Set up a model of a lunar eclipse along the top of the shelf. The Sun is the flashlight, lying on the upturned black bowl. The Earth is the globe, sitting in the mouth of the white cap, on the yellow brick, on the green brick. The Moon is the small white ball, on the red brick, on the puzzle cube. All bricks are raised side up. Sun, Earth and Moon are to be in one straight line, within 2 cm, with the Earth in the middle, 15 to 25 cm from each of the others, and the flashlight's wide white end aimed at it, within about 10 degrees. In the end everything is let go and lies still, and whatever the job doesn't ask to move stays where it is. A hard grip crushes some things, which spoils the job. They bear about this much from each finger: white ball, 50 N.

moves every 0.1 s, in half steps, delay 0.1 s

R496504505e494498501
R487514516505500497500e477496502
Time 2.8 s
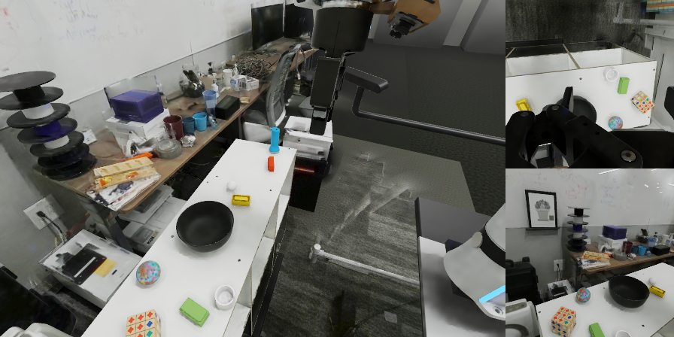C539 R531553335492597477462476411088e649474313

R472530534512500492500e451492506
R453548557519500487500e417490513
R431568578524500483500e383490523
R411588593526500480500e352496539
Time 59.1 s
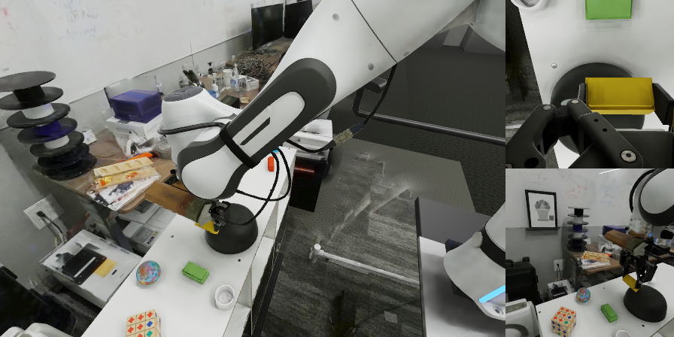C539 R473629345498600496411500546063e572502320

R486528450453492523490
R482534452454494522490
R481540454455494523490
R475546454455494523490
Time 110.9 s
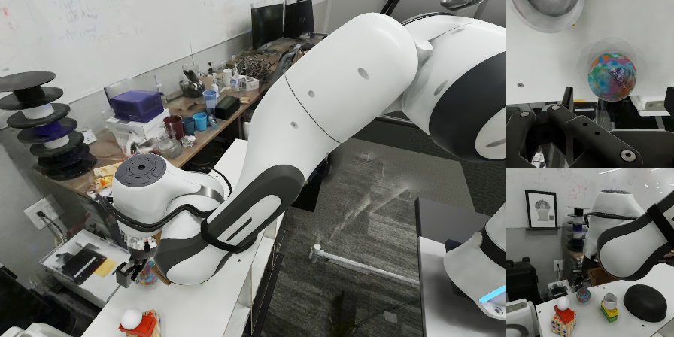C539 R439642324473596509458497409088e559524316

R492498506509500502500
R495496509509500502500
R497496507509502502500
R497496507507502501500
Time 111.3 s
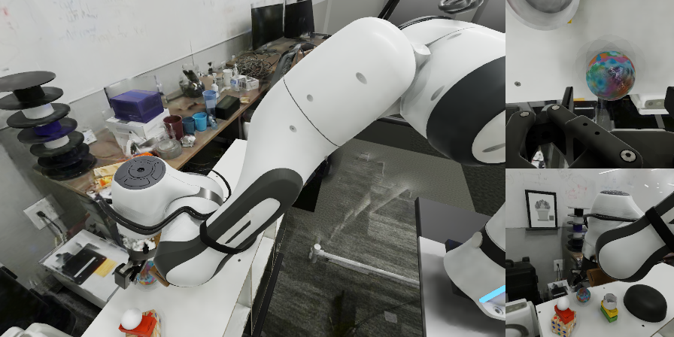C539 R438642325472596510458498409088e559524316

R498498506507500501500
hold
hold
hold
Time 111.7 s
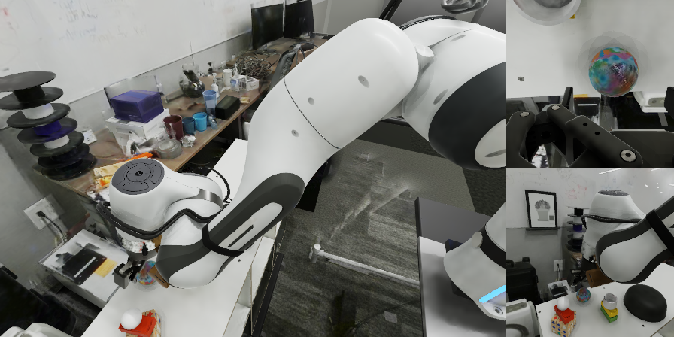C539 R438641325472595513458500409088e559525315

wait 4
R496518499
R493536499
R489550501
R485558503
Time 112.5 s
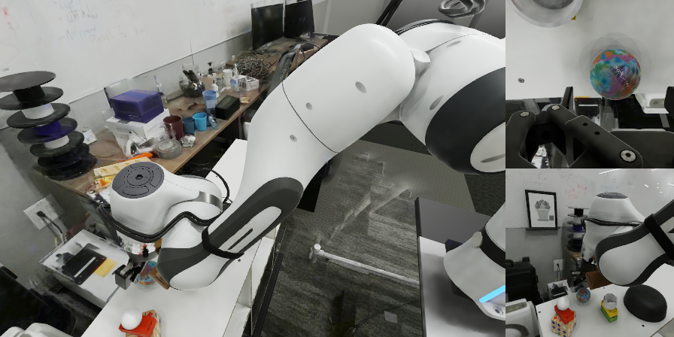C539 R438645325473595514458501409088e558527315

R482556503
R481550505
R482538506
R484528507
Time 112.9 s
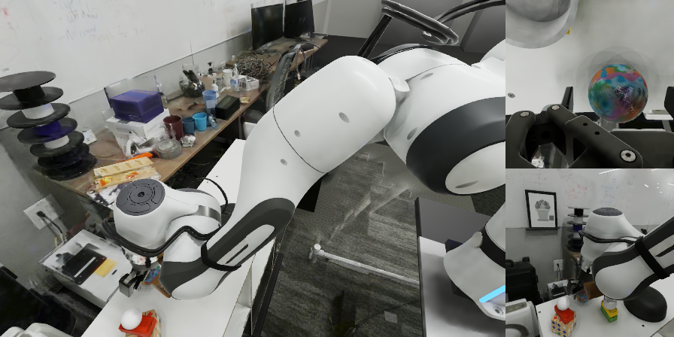C539 R437653325473595514458502409088e556533315

R488514506
R489506504
R492500504
R495498503
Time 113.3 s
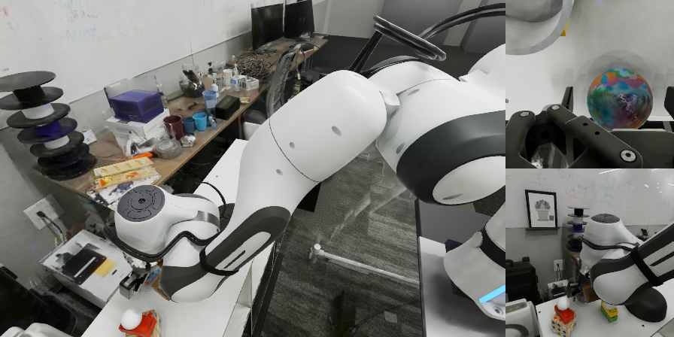C539 R436655326473595514458502409088e555536315

R497498503496502502493
R497500503497502500493
R499500502497502500480
R498502499497502500486
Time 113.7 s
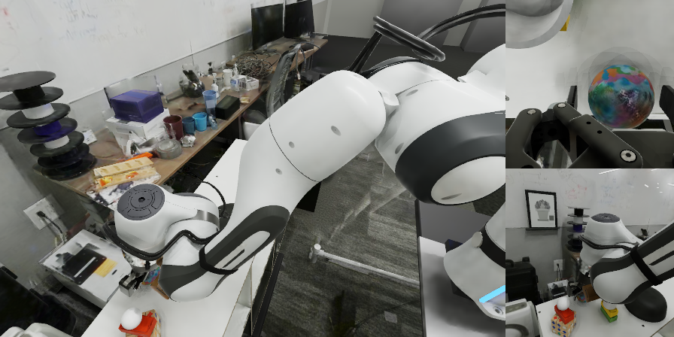C539 R435655327472595514458501409078e555537315

R501502496497500500480
R499502494497500500490
R499502494497500500477
R501502496497500500485
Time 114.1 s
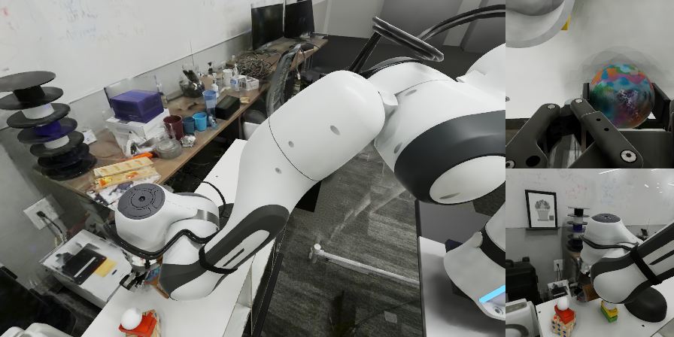C539 R435655326472595514457501410058e555537315

R503478497497500500486
R504454498498502499494
R520430501498508499494
R537410502500516497494
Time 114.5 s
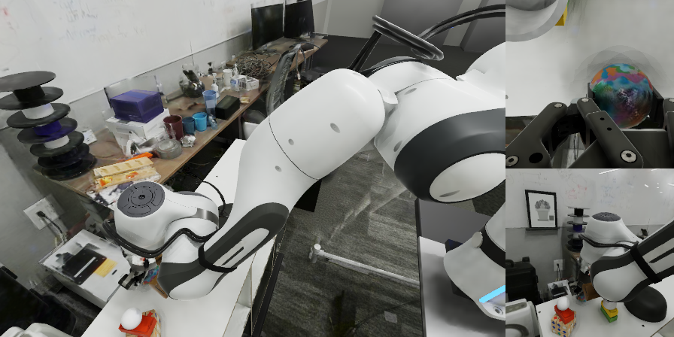C539 R433652326470595513457499410049e556534315

R562404504499522494490
R584404504499528492490
R599406505500530490490
R606408506500532490490
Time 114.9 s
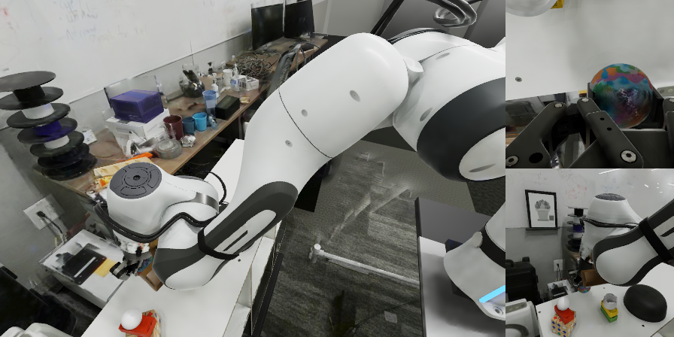C539 R435641326470594515449497414049e558526314

R615422508500536490490
R619436509500538490490
R603456509500530490490
R599474508502528491490
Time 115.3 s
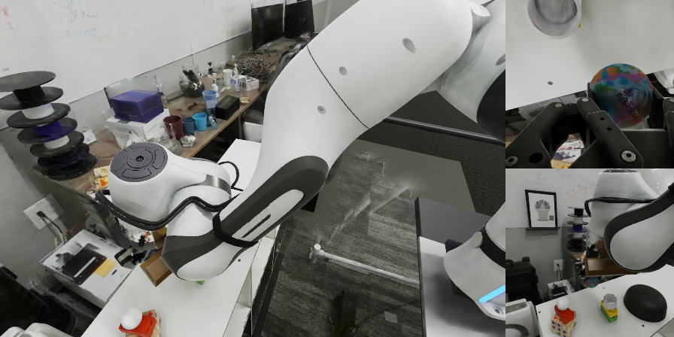C539 R444631327474595519436497424049e564515311

R592486510501528493490
R589492511502528494490
R581492509501524496490
R569490507501518496490
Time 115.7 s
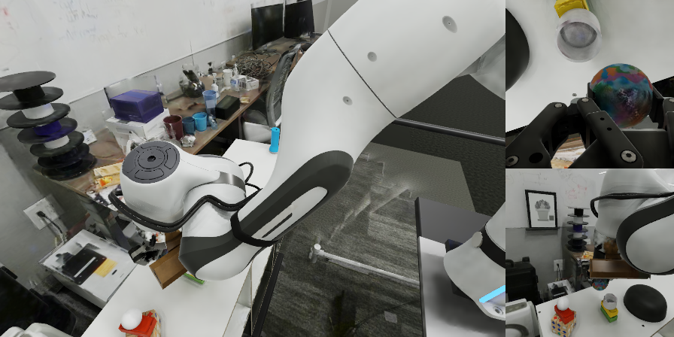C539 R453631328478595522426499432049e567509308

R559488507500516497490
R553488507501514498490
R551488508501514498490
R549488506501512498490
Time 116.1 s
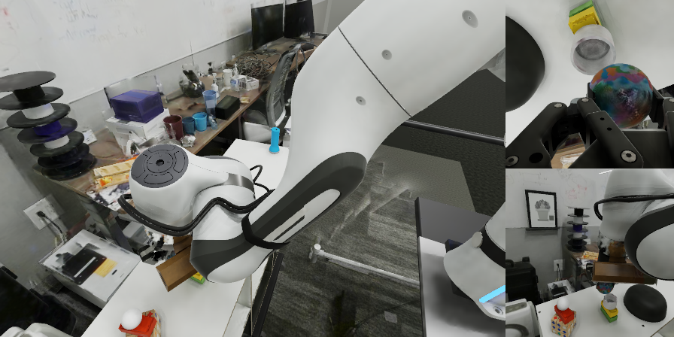C539 R458632328481595524421499439049e569507306

R547488505501512498490
R542486506501510498490
R537486505501506498490
R532484505
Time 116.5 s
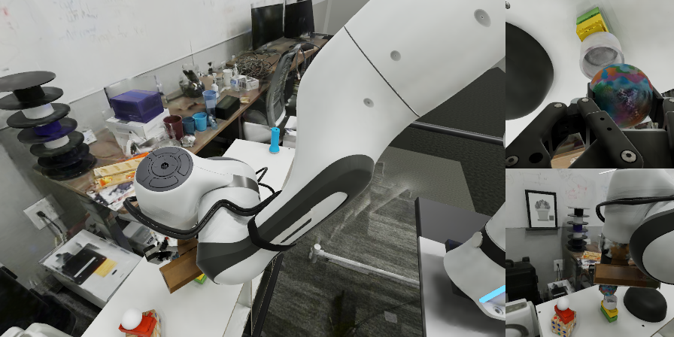C539 R460632328482595525419500442049e570506305

R530484504
R527484504
R527484504
R524486502
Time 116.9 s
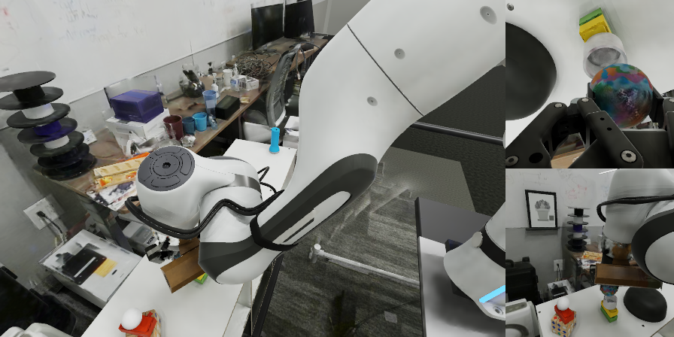C539 R461631329482595525418500442049e571506305

R520492501
R512496502
R504500501
hold
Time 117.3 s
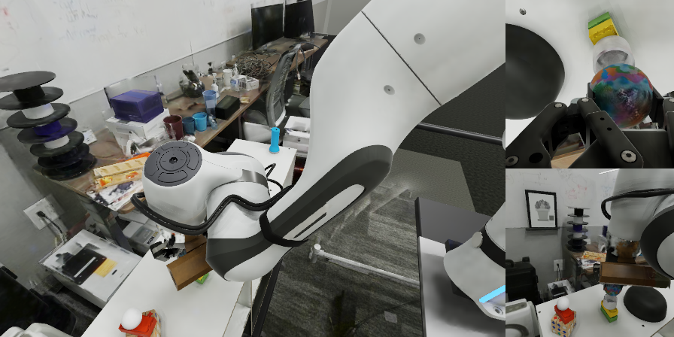C539 R465630329483595525418501443049e573503304

R494504501
R494504501
R494504501
R494504501
R494504501
R494504501
R494504501
R494504501
R493514502
R492526501
R492534501
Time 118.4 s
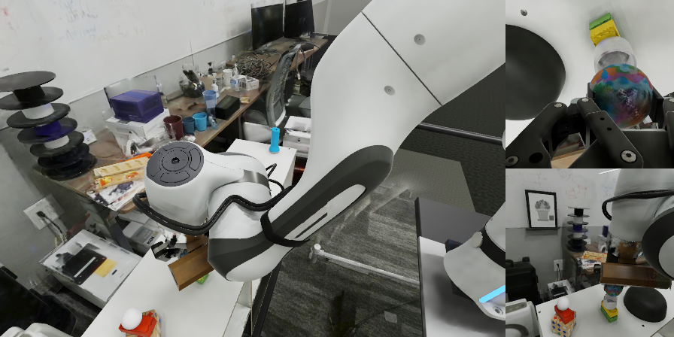C539 R465631329483595525418501443049e572504304

R490538502
R489532501
R489524501
R487514500
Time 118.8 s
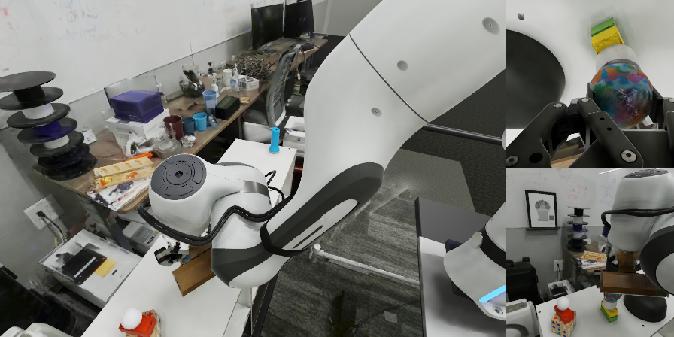C539 R465636329483595526418501442049e571506304

R490506500
R490502500
R493500499
R493500499
R493502499
R494502501497502500514
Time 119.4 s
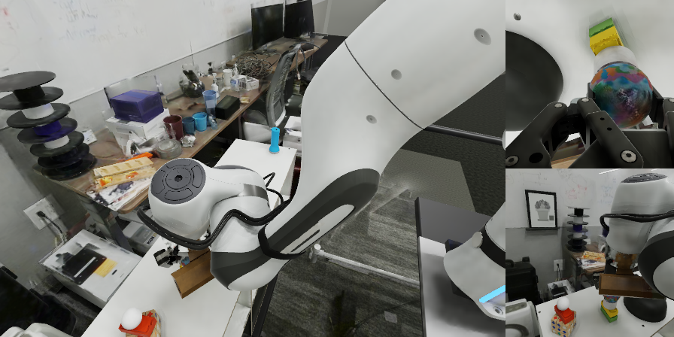C539 R464636329482595526418501442049e570507304

R496504499497502500511
R498504499497502500537
R500502497498500499528
R509478492500500500525
